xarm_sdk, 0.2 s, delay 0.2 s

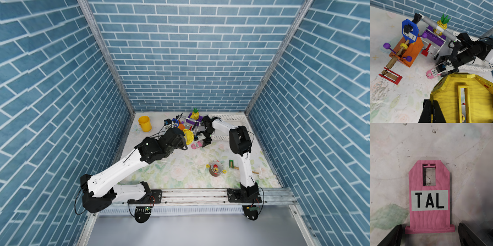R 380 -72 16, -16 36 -92, 91 41 0, 72. L 230 102 310, 74 -26 -62, -2 -93 37, 4. Camera -138 74 864, 65 -1 -76, -1 -100 1
right.set_servo_cartesian([379.7, -72.4, 15.6, 179.9, -22.9, 114.4])
right.set_gripper_position(662)
left.set_servo_cartesian([229.9, 102.5, 310.0, 148.9, -44.1, 21.3])
left.set_gripper_position(36)

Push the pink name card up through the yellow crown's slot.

right.set_servo_cartesian([378.3, -73.4, 17.8, 179.8, -22.9, 114.4])
right.set_gripper_position(456)
left.set_servo_cartesian([229.7, 102.4, 309.9, 148.9, -44.0, 21.3])
left.set_gripper_position(0)
